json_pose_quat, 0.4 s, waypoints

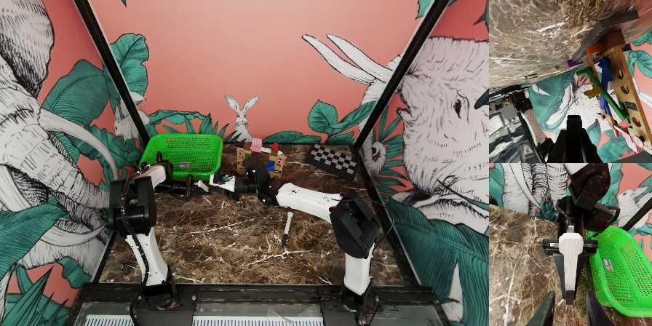R 322 160 211, 18 92 -34, 93 -5 36, 30. L 355 200 130, 9 -92 -37, 94 -5 34, 13. Camera -122 54 879, 64 0 -77, 1 -100 1
{"right": {"position": [0.322, 0.160, 0.211], "rotation": [0.273, -0.520, -0.634, -0.503], "gripper": 0.030}, "left": {"position": [0.355, 0.200, 0.130], "rotation": [0.478, 0.662, 0.497, -0.294], "gripper": 0.013}}

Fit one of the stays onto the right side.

{"left": {"position": [0.354, 0.200, 0.133], "rotation": [0.476, 0.663, 0.498, -0.293], "gripper": 0.000}}
